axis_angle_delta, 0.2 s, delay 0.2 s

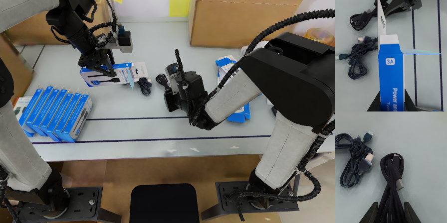R 358 -45 32, 78 35 -51, 42 -91 2, 34. L 340 135 155, -4 -42 -91, -100 1 4, 22. Camera -75 -8 554, 55 -4 -83, -4 -100 2

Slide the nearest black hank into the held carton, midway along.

right position: -1.5 -1.8 5.9; rotation: -0.64 -0.29 0.71 21.1; gripper: 2.7
left gripper: 1.9
